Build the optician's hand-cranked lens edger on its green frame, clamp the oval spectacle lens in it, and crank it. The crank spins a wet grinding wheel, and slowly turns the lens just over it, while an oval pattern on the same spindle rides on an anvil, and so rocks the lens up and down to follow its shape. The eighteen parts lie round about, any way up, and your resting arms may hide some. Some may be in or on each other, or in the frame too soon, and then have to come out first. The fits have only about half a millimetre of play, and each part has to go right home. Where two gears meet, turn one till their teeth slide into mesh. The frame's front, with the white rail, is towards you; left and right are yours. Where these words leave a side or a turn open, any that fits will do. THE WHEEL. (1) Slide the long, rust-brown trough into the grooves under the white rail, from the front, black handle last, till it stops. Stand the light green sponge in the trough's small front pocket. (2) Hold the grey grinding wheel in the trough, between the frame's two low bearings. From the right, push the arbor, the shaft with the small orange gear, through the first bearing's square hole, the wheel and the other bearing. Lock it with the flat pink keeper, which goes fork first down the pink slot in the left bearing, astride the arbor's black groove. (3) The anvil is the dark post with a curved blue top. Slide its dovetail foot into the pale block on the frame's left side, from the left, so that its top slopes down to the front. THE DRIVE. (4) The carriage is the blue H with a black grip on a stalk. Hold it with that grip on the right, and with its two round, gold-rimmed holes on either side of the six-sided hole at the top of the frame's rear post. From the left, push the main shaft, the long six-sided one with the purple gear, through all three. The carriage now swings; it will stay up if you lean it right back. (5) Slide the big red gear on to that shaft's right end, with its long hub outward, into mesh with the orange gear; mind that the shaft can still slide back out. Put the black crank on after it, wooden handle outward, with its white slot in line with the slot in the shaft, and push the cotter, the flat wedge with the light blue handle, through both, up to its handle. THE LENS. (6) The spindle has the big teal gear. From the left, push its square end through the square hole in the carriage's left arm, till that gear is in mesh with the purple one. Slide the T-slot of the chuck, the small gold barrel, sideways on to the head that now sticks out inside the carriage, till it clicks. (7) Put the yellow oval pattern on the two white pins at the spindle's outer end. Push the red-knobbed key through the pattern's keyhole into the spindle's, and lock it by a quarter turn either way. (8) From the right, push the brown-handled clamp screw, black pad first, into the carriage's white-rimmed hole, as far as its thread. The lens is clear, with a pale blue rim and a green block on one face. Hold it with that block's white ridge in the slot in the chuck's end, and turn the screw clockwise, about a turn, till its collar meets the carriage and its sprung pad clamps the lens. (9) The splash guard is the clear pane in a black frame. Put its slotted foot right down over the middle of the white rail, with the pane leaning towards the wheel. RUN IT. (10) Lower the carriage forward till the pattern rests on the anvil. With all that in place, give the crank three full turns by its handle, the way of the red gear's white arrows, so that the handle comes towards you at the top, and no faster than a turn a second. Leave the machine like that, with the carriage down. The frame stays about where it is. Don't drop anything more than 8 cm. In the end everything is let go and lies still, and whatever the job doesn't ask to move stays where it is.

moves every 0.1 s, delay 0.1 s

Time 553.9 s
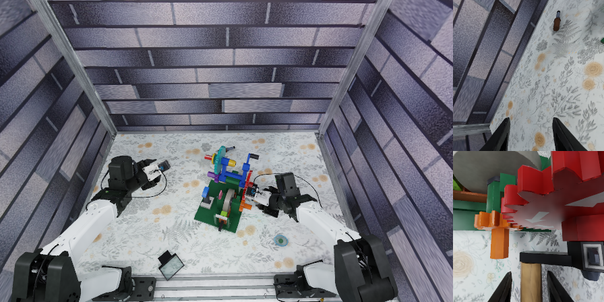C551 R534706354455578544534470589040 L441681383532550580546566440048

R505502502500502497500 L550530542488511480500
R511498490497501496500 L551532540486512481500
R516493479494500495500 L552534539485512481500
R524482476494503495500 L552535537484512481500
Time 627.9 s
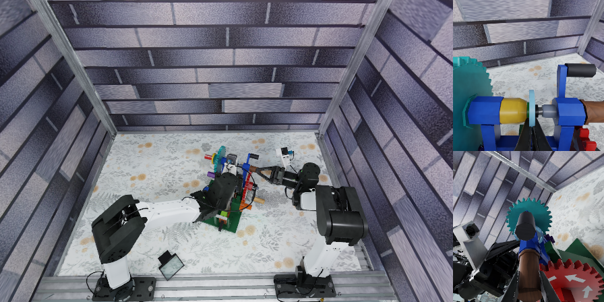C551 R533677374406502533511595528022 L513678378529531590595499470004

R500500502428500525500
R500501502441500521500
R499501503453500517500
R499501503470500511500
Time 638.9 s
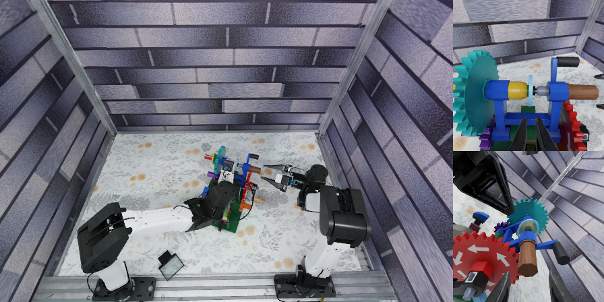C551 R538678370406497533528438573044 L510675369528532591595499470012

hold
hold
R504505500495505499500 L498508489499512508540
R508510500489509498500 L495515479498524516540
R512510498487512496500 L481526464496536525540
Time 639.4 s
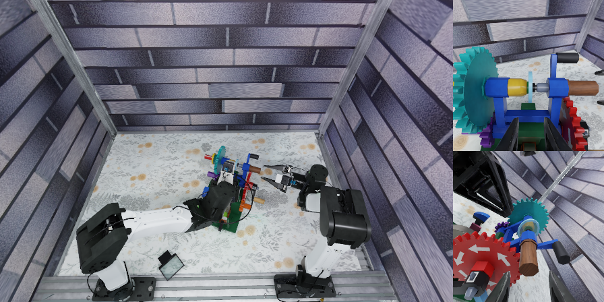C551 R538677369406498535529440574044 L509678366533535588593504463051

R515510499485514496500 L473530454495544530519
R518514498482517495500 L463534451494546532510
R519518496478519495500 L461538447494548533500
R525518492474524493500 L461540445493548533500
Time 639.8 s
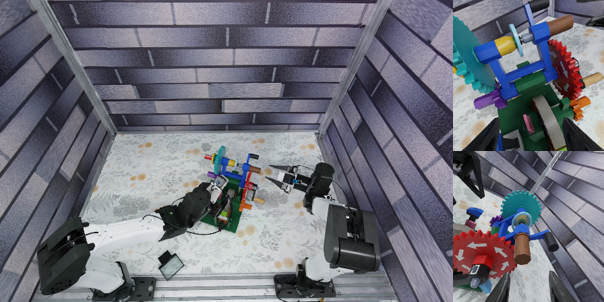C551 R544675369413507550538445575044 L496686353551551569569524432069

R531518489470528492500 L458543443492548533500
R537514486470531490500 L456541442492548532500
R540511485470533488500 L453540441491548531500
R539504487473532488500 L451539442491548531500
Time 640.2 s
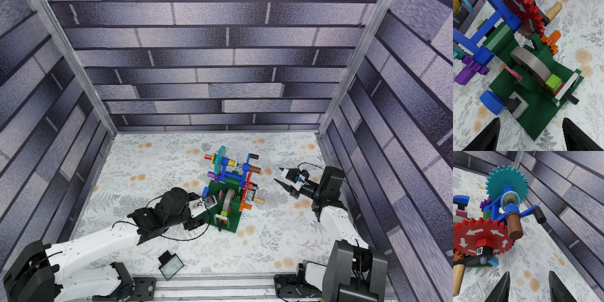C551 R553675365433526569556457571044 L482695338555571544528534410069

R538500488475530489500 L449537443491547532500
R534500489478527491500 L449535443491546531500
R531499490480524492500 L450529445491546529500
R525498491484520494500 L454523450491543526500
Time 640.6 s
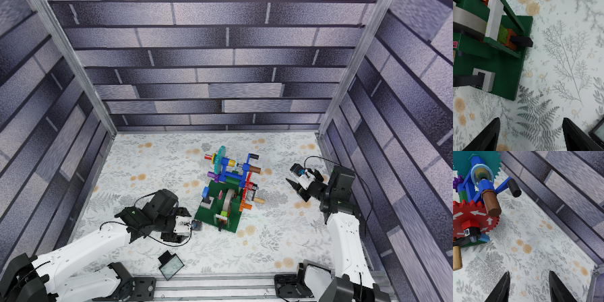C551 R563671363457545578570462560044 L466706324541589518479529406069

R521495493487517494500 L456520455491540524500
R515493496492512496500 L462517461492535521500
R509490499495508497500 L464516466493531520500
R505491500498504498500 L469516470493525518500
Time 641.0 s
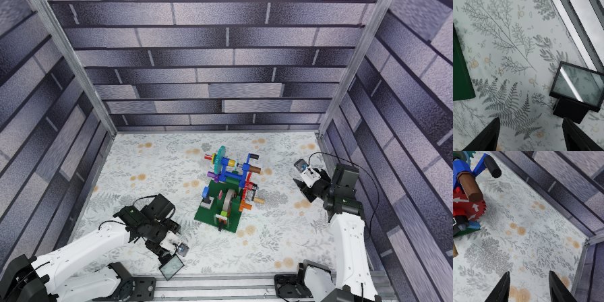C551 R568670362471554579576463553044 L455711314525597503445517419069

R502492501 L471516472492521517500
R500493501 L477514474492516513500
R500493501 L482511479493511510500
R499492502 L488507484493507507500
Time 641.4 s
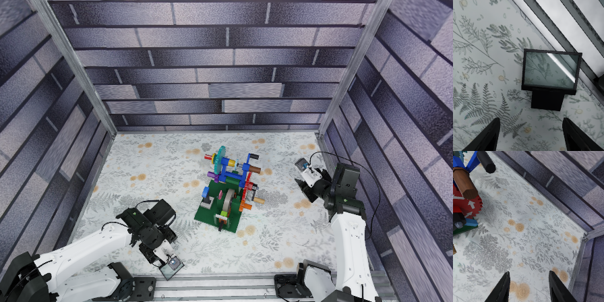C551 R569670361473556579577464552044 L449715308513599498430508429069

R499492502 L492504487494504505500
R499493502 L494502490494503504500
R499496502 L494502490494502503500
L494502490494502503500
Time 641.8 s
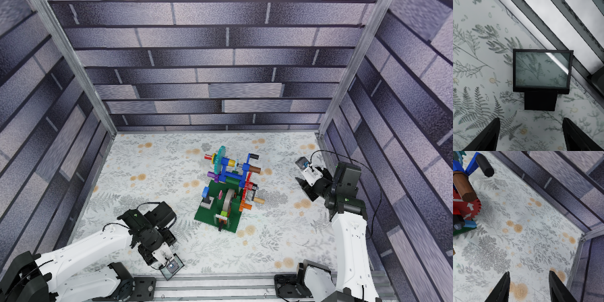C551 R569668362473555579577462552044 L448715307511599498428507431069

L494502490494502503500
R499502500 L495502491495501502500
R500502500 L497501494496500501500
L499500496
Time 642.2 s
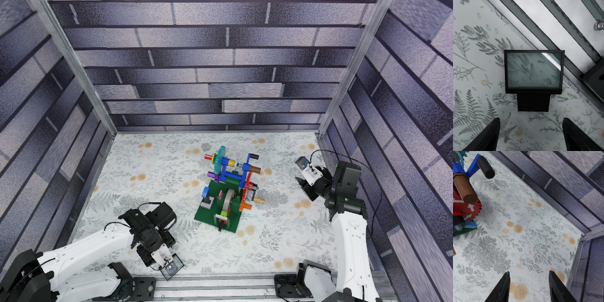C551 R569668362473555579577463552044 L446716306508599494427502432069

L501500497
L502500498
hold
hold
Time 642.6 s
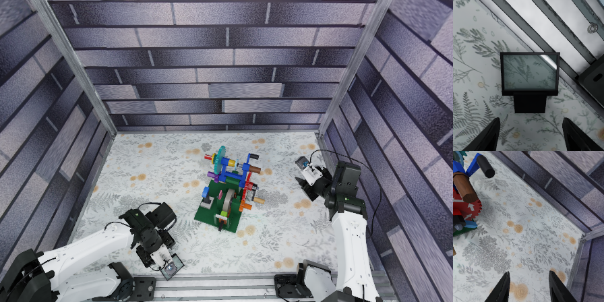C551 R569668362473555579577463552044 L446716305509599493427501432069

hold
hold
L504507503502499499500
L507514505503499498500
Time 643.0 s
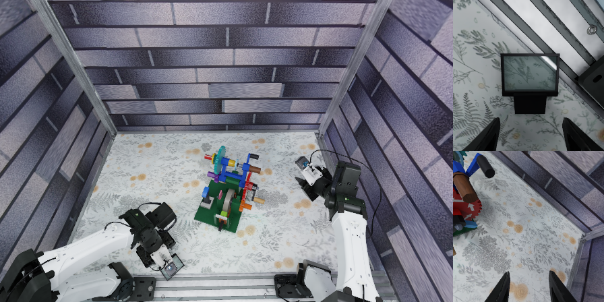C551 R569668362473555579577463552044 L447716305509599492427501432069

L507520505503499498500
L508520504503499498500
L508518505504499498500
L508516505504499498500
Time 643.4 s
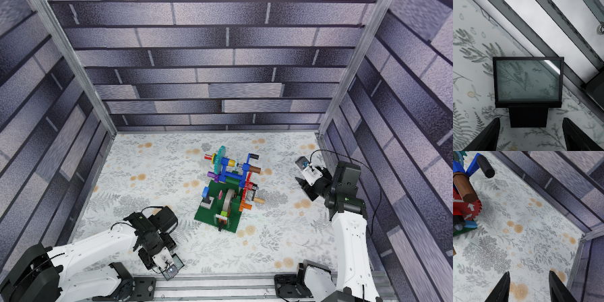C551 R569668362473555579577463552044 L447723304508599492427500432069

L505514503502499499500
L503513501501499500500
L502508502
L502508501
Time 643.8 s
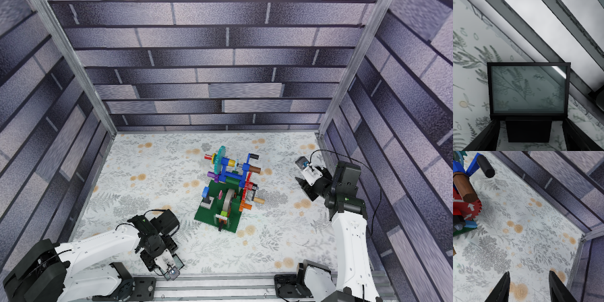C551 R569668362473555579577463552044 L447725303508599492427500431069

L501507501
L501507501
L501507501
L501508501
L501508501501500500460
L501508501501500500460
L503507502502500499460
L502506501502500500460
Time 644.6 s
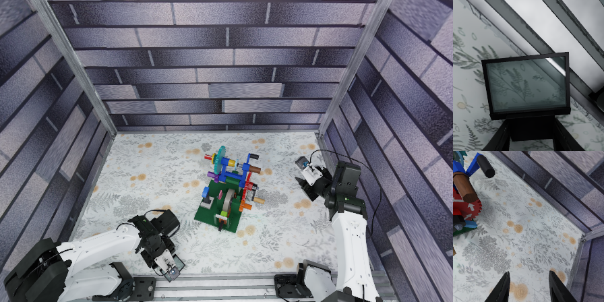C551 R569668362473555579577463552044 L447726303508599491427500431045

L501506501502500500460
L501506501502500500460
L501506501
L501506501
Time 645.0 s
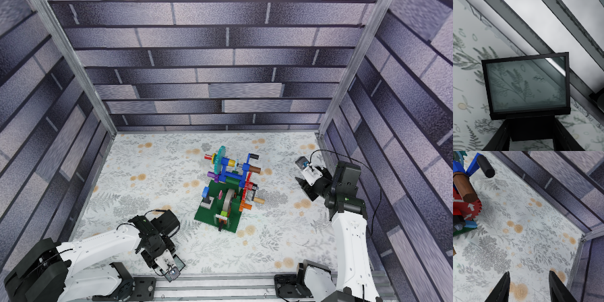C551 R569668362473555579577463552044 L447726303508599491427500432045

L497498498500499502490
L493489494498499503490
L495482496
L498475499500500501490
L504474506503500499490
L507477508504500497490
